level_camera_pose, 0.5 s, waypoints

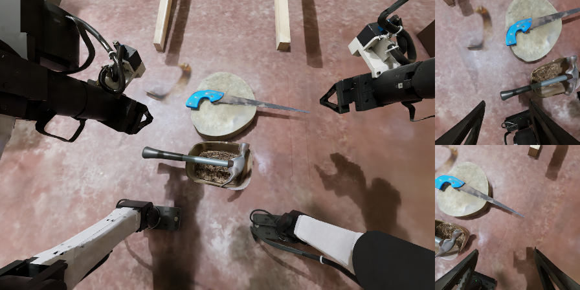R 284 326 229, -14 89 44, 96 2 27, 84. L -202 326 192, 14 92 35, 89 3 -45, 67. Camera 599, -3 95 32, 100 3 0
R571582307486589544596502527084 L450581298514592535589503455067

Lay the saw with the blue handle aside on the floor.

R535600326466590528565501576084 L473595287526595516540504409066
